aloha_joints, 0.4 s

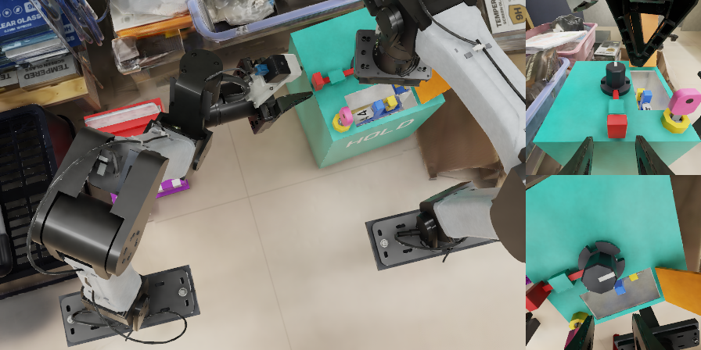R joints 12 83 65 -71 2 29, 240 -204 306, 3 -3 -100, -29 -96 2, 36. L joints -36 107 36 48 45 17, 264 -88 270, 11 -95 -28, -99 -11 0, 40. Camera -8 36 1157, 16 -4 -99, -23 -97 0
[-0.628, 1.867, 0.634, 0.832, 0.790, 0.295, 0.44, 0.207, 1.442, 1.129, -1.233, 0.029, 0.501, 0.39]

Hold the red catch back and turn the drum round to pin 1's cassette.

[-0.628, 1.869, 0.634, 0.832, 0.790, 0.295, 0.44, 0.175, 1.594, 1.354, -1.331, 0.003, 0.820, 0.54]
